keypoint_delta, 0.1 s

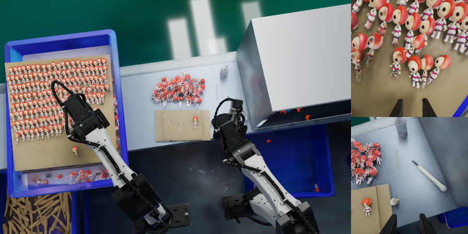R 182 1285 292, 5 78 63, 98 7 -17, 26. L -281 1264 273, -17 96 23, 82 0 58, 22. Camera 1413, 0 97 23, 100 0 0

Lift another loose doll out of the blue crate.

R560505458464504480456502505 L500500500496500497504500503
